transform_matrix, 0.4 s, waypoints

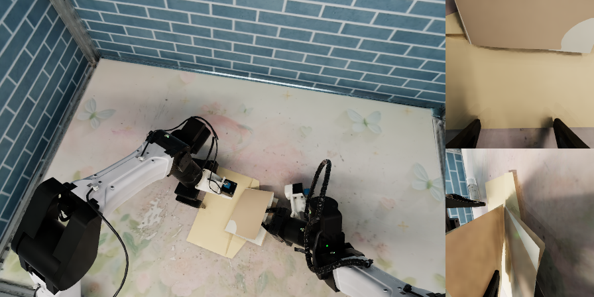R 319 -55 23, 26 82 -51, -9 -50 -86, 27. L 359 88 20, -7 -40 -91, -98 19 -1, 80. Camera 159 6 763, 41 8 -91, 19 -98 0
right matrix: 0.960 -0.094 0.263 0.319 -0.274 -0.504 0.819 -0.055 0.055 -0.858 -0.510 0.023; gripper: 0.027
left matrix: -0.181 -0.981 -0.074 0.359 -0.895 0.195 -0.402 0.088 0.408 -0.007 -0.913 0.020; gripper: 0.080

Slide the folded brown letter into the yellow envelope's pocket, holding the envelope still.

right matrix: 0.961 -0.116 0.251 0.313 -0.275 -0.509 0.816 -0.057 0.034 -0.853 -0.521 0.019; gripper: 0.028
left matrix: -0.178 -0.979 -0.098 0.353 -0.900 0.202 -0.386 0.088 0.397 0.020 -0.917 0.010
